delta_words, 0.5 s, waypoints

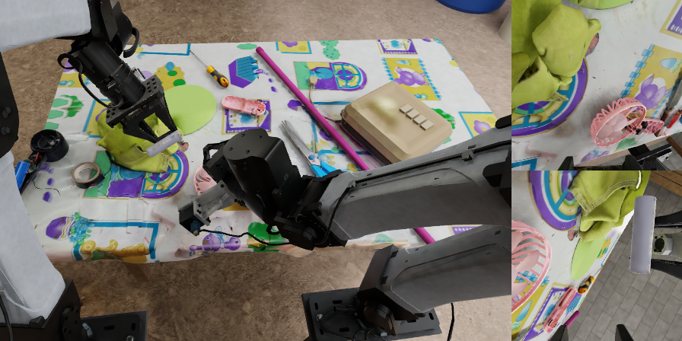R -45 456 347, -51 43 74, -52 -85 13, 35. L -143 462 399, 47 88 -9, 84 -41 35, 37. Camera 556, 5 82 57, 100 -6 0

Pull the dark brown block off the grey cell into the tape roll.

R left 34 up 20 away 2 tipaway 6 tipleft 2 close 1 L right 6 up 12 away 4 tipnear 8 ccw 10 tipright 3 close 37
